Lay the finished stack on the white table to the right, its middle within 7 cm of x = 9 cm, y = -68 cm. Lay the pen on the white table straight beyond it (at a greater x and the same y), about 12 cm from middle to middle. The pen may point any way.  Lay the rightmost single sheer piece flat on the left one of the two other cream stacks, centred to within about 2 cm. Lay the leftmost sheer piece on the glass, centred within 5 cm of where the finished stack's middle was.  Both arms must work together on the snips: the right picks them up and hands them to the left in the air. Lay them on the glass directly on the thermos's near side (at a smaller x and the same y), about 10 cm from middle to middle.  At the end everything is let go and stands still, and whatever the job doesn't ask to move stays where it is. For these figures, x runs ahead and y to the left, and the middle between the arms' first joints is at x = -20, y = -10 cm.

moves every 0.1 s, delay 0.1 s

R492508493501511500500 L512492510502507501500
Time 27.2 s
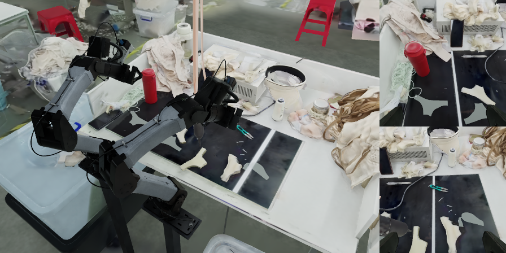C543 R530662442547555569582502442092 L443663504548555568582498443092

R484516485502521501500 L524485520504513502500
R472522487505524501500 L536479535505518503495
R469520490508525500500 L545475541506522503495
R469523500509525501495 L548475545507523504493
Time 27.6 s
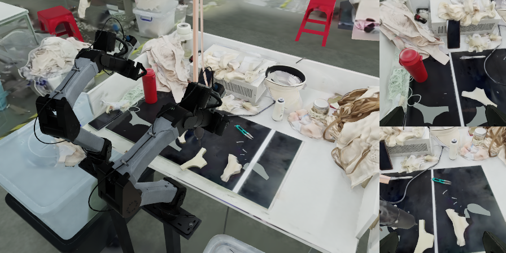C543 R518670442550556566579503438092 L449662512552558563577500436089

R472524505510527502495 L549477547506524504495
R470523513512527503495 L544477545506521503494
R467520521513527502500 L539482541505518502500
R465525533512528501500 L529488528503514501500
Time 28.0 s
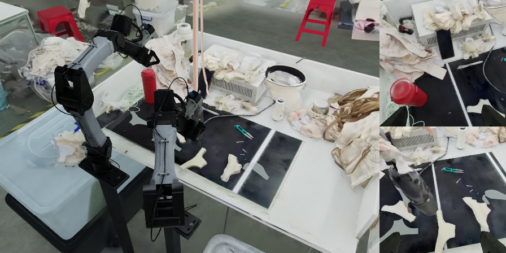C543 R501681448553557562573506432087 L463660530560561552563504423082

R464530542511527500500 L523489519503511500500
R471532552510527501495 L515488508503508499500
R475532560510525502495 L512486502504506498500
R485529569510521504494 L509487499503505498500
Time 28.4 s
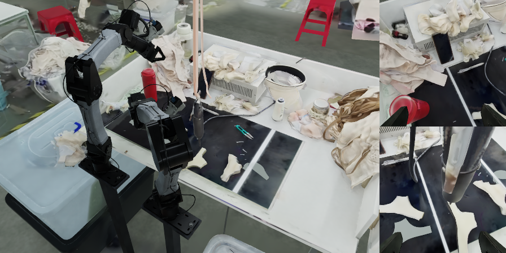C543 R488699462567559545557498418083 L467661537562563547557505418081

R490530574508517505500 L508487498503504498500
R502529574506513505495 L508488499503504498500
R509532574504510506500 L508489499503504498500
R517534564503506505500 L506491499502503498500
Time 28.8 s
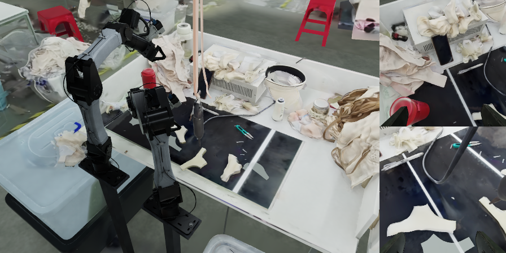C543 R485712486571560535542503409076 L468659536563562547556505417081

R521535555502504504500 L504495500
R521528537501502502500 L502498500
R518520526501501501500
R511508515
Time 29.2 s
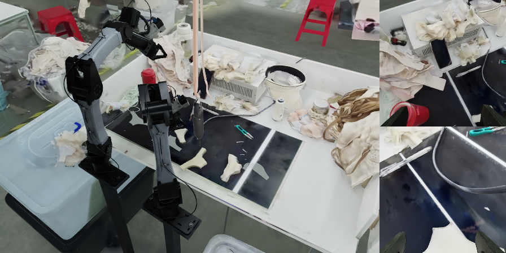C543 R491725501570563532536508407076 L470657536565561546554506416081

R506500511
R503497509
R502496509
R502496508
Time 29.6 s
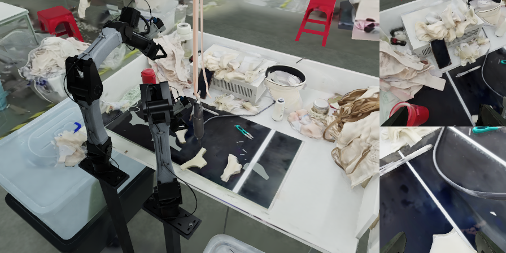C543 R493727502570564532536507407076 L470657536565561546554505416081

R502496508
R503497507
R503498504
R502499502
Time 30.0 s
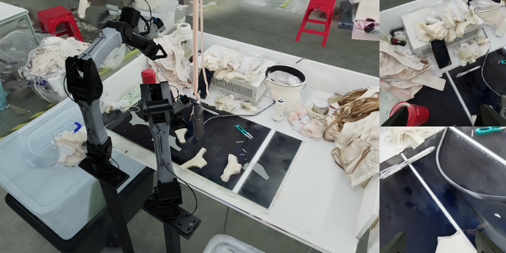C543 R493727504570563533536508407076 L470657536565561546554505416081

hold
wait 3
R503510500498499499500
R505521500496497498500
R505528494493497498500
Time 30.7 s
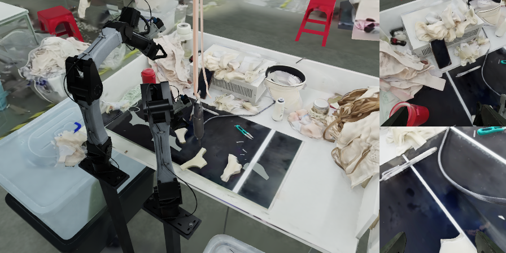C543 R493727506570563534537510408076 L470657536565561546554505416081

R504532486489498497500
R503528484489499498500
R502522486491499499500
R502515487494499499500
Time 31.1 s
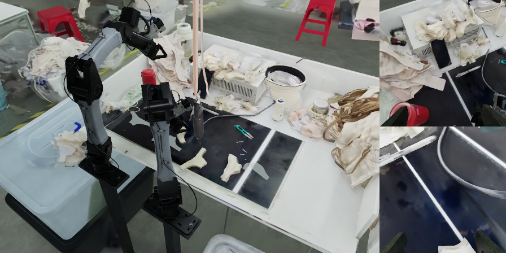C543 R494735506570563532538504408076 L470657536565561546554505416081

R502513488495500499500
R501512488495500500500
R501511489495500500500
R501511489496500500495
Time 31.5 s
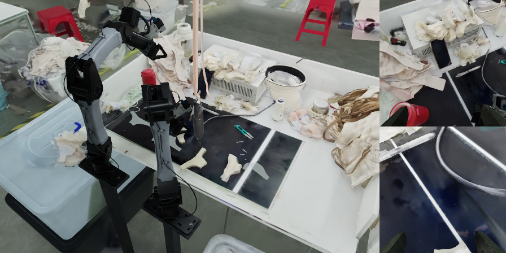C543 R494736505571563531539502408076 L470657536565561546554505416081

R501510489496500500495
R501510489496500500492
R500509491496500501492
R499508493497500501492
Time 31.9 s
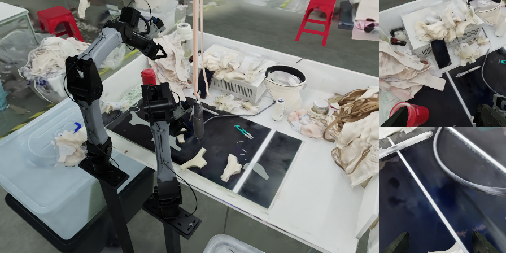C543 R495736504571563530539500408067 L470657536565561546554505416081

R499507495498500501492
R498506496498500502492
R498506497498500502492
R497506498499499502492
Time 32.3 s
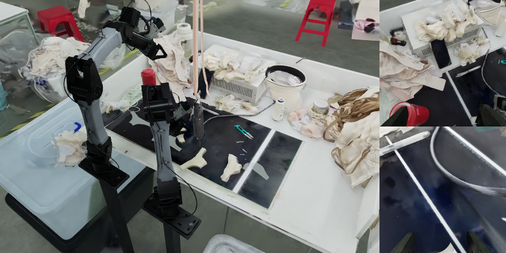C543 R495737503572562529539499408056 L470657536565561546554505416081

R497505499499499502492
R497505498499499502492
R497505498499499502492
R497505499499499503492
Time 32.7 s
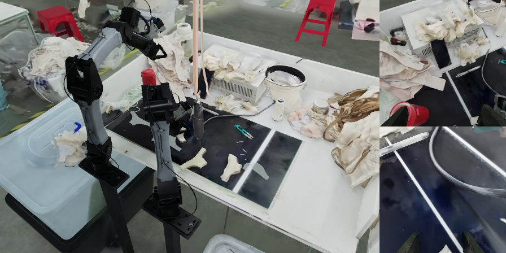C543 R496736503573562529538499408047 L470657536565561546554505416081

R497505499499499503492
R496506499499499503492
R496506499499499503495
R496505499499499503495
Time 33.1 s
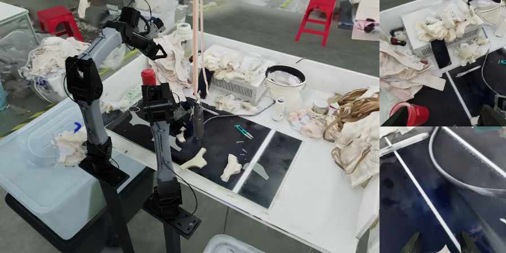C543 R496736503573562529538498408043 L470657536565561546554505416081

R496505499499499503506
R496505499499499503500
R497505499499499503500
R497505499499499503500
R497505499499499503500
R497505499499499503500
R496505499499499503500
R497505499499499503500
R497505499499499503500
R497505499499499503500
R497505499499499503500
R497505499499499503500
R497505499499499503500
R496491502503500503500
R495477504507500503500
R491460503513502503500
R489442502518503501500
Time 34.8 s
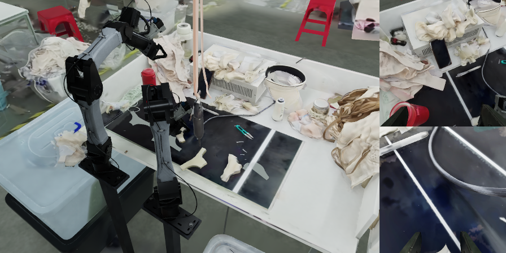C543 R495736502572563529538500408043 L470657536565561546554506416081

R482430486518502496500
R475421471516500491500
R479423453512497486500
R488429445511495483500
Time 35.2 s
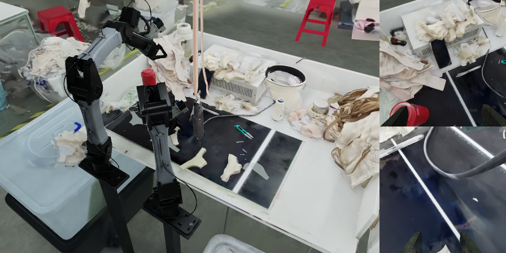C543 R488726492570564532540503408043 L470657536565561546554506416081

R502441438508492483500 L515514496501511500495
R510450436506489484500 L530527492502521499495
R524461437503486487500 L544545492502530499492
R533469440500483489500 L551559492500533499493
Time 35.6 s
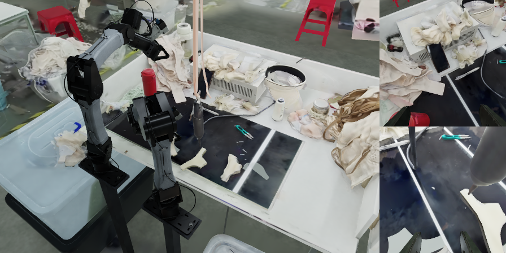C543 R487717467572559537550495413043 L475660536570558542546509412075

R539476452500481492500 L554561494502535498492
R541482461500480495500 L555557494504536496493
R542484473501481496500 L555556493505536495492
R539485481501480495500 L554556492505535495492
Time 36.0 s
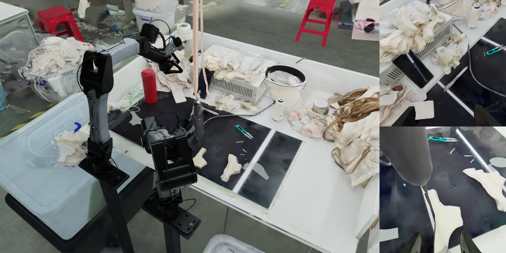C543 R499715448564559550562499422043 L492680537580557518515510402064

R539482488502481493500 L554553494505534494492
R538481490502482492500 L554548496507534492492
R538480492500481491500 L551549497506532492492
R537480494499480491500 L548553497505530493492
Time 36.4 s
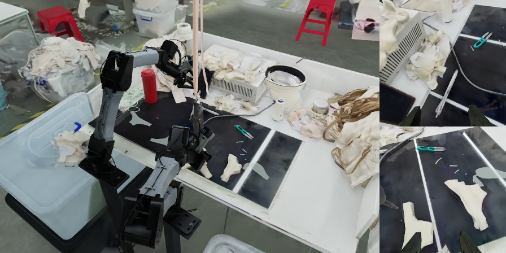C543 R516713439560557556566504425043 L509702536582556491482511402052

R544478493499481490500 L540553496501524495492
R550477491499481489500 L532552496499520496492
R564474485499483487500 L520538496498513497492
R577466482500485484500 L513526497498509497495
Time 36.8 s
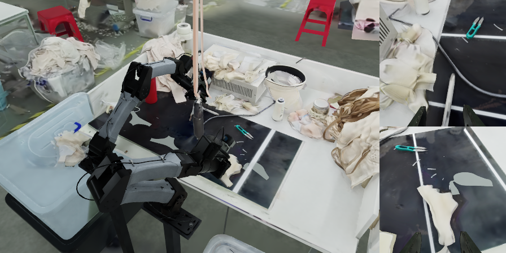C543 R534715431557560557569503428043 L521722535577557471460507409040

R583467479499486484500 L506508497498506496500
R584471476497487485500 L505498499500504495500
R585474475495488484500 L504496498500503495500
R588475473494489484500 L503497498499502496500
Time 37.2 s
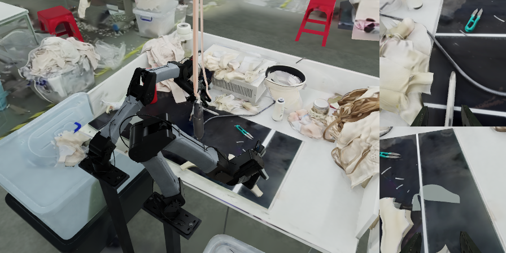C543 R559716421551561561574505433043 L523727535576557467456506410037

R588479471493490484500 L502498498498502497500
R588483469493491486500 L502498498498502497500
R586489469493493487500 L502499497498501497500
R585493469493494487500 L501502497
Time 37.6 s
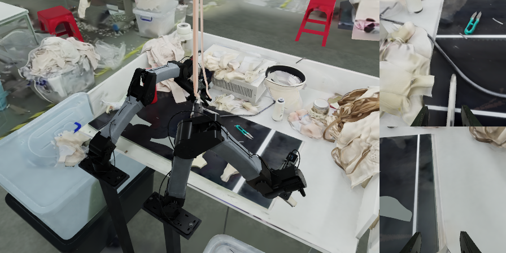C543 R585719412548561563579502439043 L524726535576555466455508411037

R578501471493495489500 L499503497
R572507472494497491500 L498502497
R552514479495498495500 L498502499
R536518485496499497500
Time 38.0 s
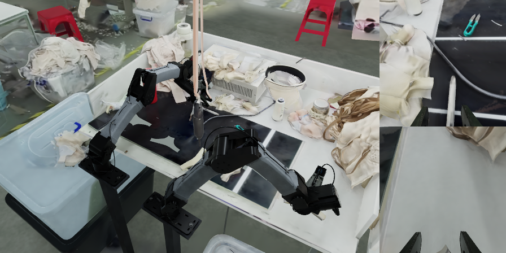C543 R606728404545562564581501442043 L524727534577553465455507411037

R519515492496499499500
R512511494497499499500
R511501494497500497500
R512497494496500496500 L500498501
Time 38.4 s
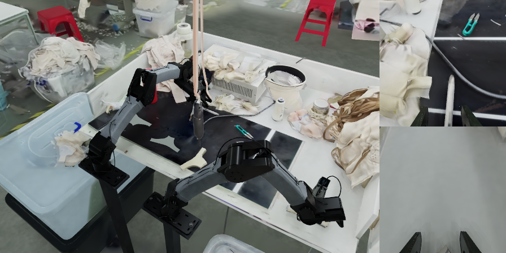C543 R609738403540564566582506443043 L524727534577553465454507411037

R511497493496501496500 L500498501
R511497493495501496500 L500498501
R511497493495501497500 L500498501
R511497493495501497500 L500498501
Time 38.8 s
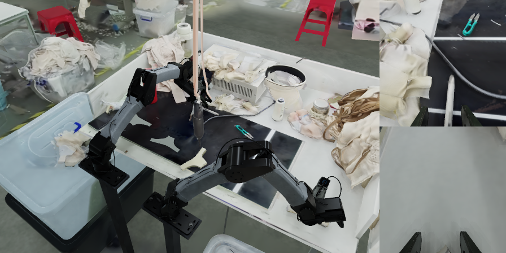C543 R609738403540563566582506444043 L524727534577553465455506411037

R511497493495501496524 L500498501
R511497492495501497524 L500498501
R510497493495502497513 L500498501
R508496493496502497500
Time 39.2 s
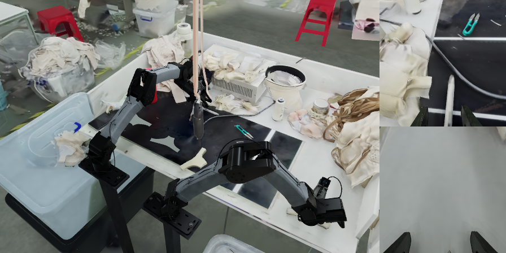C543 R610738403541563566583505444066 L524727534577553465455506411037

R506496495497501498500 L500498501
R505496496497501498500
R504496497
R502495500
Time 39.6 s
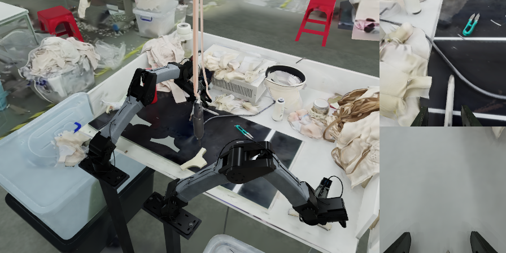C543 R611739401542565563582502443066 L524727534577553465455506411037

R501495500
R501495501
R501495501
R501495501
R501496501
R501496501
R501496501
R501496501
R501496501
R501496501
R501496501
R503484500500501497500 L501510501499500501500
R505472499498502495500 L502522501498499502500
R506462498495510497500 L501529499496499503500
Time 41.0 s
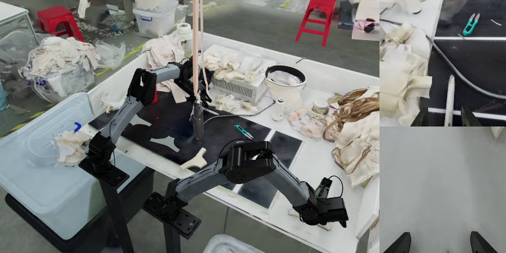C543 R612738401543565563582501443066 L524727534577553465455507411037

R506458498492518500500 L499539496494500505500
R493462515490530506500 L497541494493500505500
R480471535488537511500 L498538494494500505500
R471481557491543516495 L498530494495500503500
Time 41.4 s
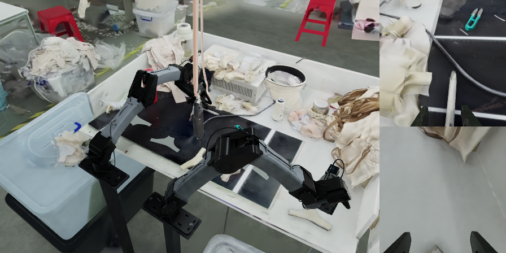C543 R614722403555568548571492430066 L524731535576554465455504411037

R472486563494548517495 L498528494495500503500
R466503561497552523494 L498528494495500503500
R463512559499553526500 L497528493494500503500
R467509560503553525500 L497528493494501504495
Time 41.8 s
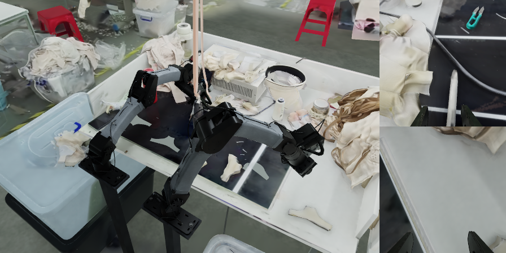C543 R601716430550583524545499411060 L524731535576554465456505410037

R468513563506552526500 L497528493494501504495
R463518563508553529495 L498526494496501503492
R459518565509553531495 L499522496497500501492
R457514565509554530495 L500516496498500501492
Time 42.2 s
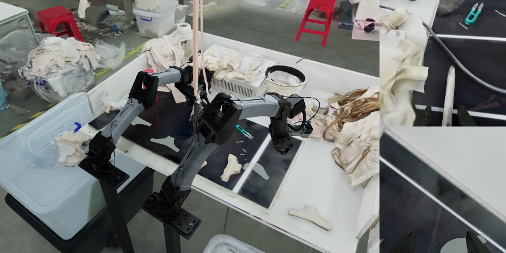C543 R587716453526596508500508400056 L524735534575555464456501410028

R455512566511554530500 L498514494496501502492
R456515566512553528495 L499509496497501501492
R456517565512552527500 L500508497499500501492
R461525558510545523500 L499508498500500501492
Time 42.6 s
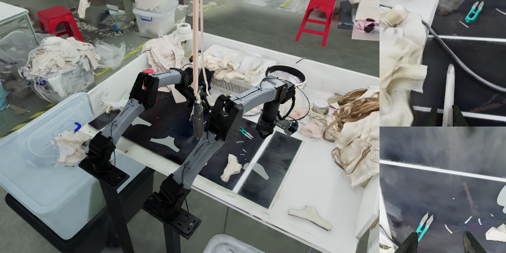C543 R575716474503599513451513414050 L524736534576554462455500411016

R465530551509538520500 L498508497499500503494
R476532537506527515500 L496508498499500504495
R479536522501518513500 L497508499500499504495
R486528510498511509500 L499507501502499503495
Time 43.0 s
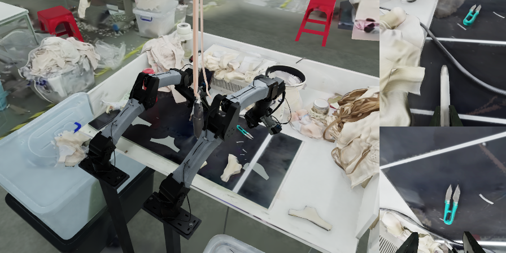C543 R568720490496596528424515437049 L524736533576552461455499411010

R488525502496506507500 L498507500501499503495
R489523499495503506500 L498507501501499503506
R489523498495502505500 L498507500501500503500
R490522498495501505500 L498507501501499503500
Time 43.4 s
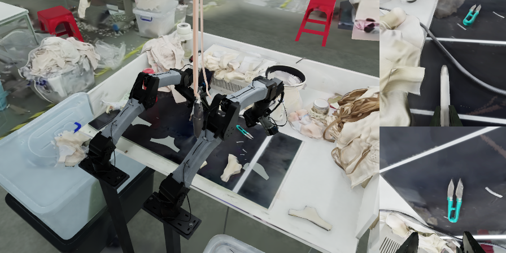C543 R567721492495595530419514443049 L524736533576552461455500411010

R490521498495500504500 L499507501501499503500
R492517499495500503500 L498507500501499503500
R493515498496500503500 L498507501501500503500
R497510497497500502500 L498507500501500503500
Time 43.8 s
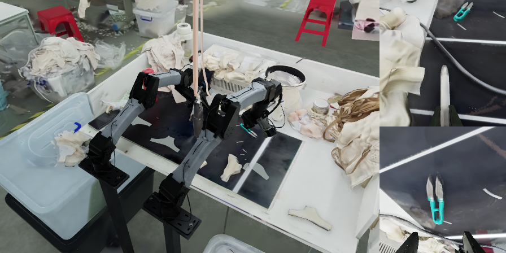C543 R565725493492596528419510443049 L524736533576552461455500411010

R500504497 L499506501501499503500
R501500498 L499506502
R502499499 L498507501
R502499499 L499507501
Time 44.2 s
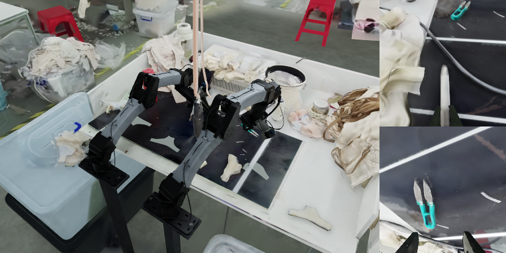C543 R564727492490596527418508443049 L524736533576552461455500411010

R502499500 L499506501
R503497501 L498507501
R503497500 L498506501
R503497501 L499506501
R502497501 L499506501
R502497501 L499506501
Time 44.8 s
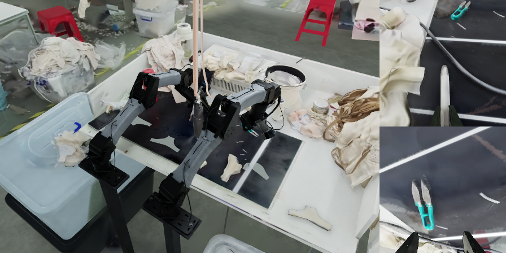C543 R564727492490596526418507443049 L524736533576552461455500411010

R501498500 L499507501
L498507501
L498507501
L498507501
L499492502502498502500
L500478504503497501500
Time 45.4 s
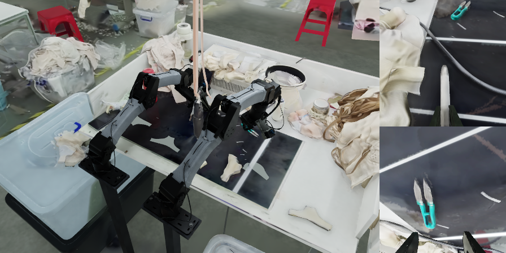C543 R564727492490596527418508443049 L524736533576552461455500411010

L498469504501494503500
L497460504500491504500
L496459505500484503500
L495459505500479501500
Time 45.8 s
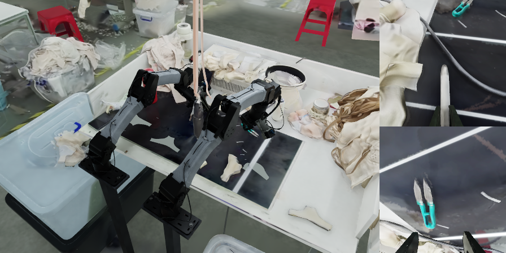C543 R564727492490596527418508443049 L522736533575557465460497408010

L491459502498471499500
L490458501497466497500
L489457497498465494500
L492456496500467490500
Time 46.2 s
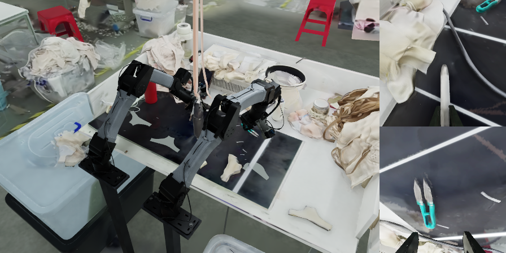C543 R564727492490596527418508443049 L518735533580560492488502401010

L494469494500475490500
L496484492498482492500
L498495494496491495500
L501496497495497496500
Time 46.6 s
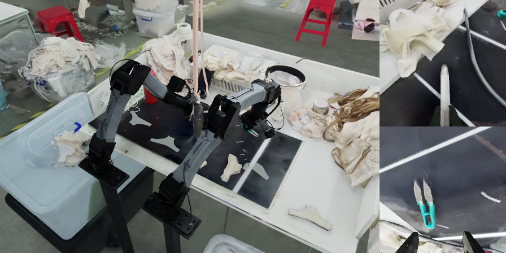C543 R564727492490596527418508443049 L515736530581557515515504401010

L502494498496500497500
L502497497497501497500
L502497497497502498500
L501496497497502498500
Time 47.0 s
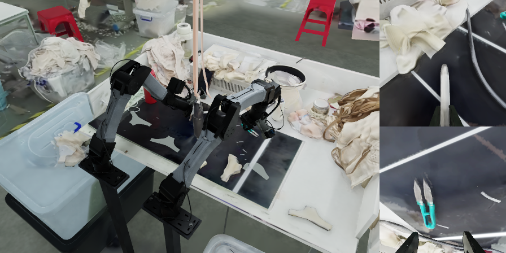C543 R564727492490596527418508443049 L515736530581556516518502402010

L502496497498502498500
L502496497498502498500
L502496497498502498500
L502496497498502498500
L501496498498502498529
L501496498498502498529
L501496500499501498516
